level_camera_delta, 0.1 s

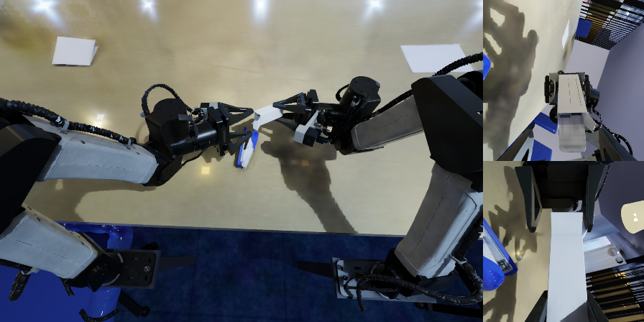R 80 431 334, -99 1 12, 3 -94 35, 31. L 6 420 291, 90 17 41, 3 -94 33, 62. Camera 556, -2 91 41, 100 2 0

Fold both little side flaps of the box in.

R497499498501500500489 L499497500501500499501
